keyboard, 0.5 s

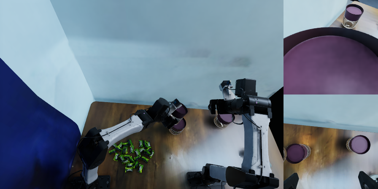R 384 656 384, -1 88 48, 100 0 3, 95. L 178 774 397, 71 61 35, 48 -5 -88, 80. Camera 959, 0 82 57, 100 0 0

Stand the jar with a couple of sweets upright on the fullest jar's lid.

L> d16 f23 s5 i6 e3 l8 x41
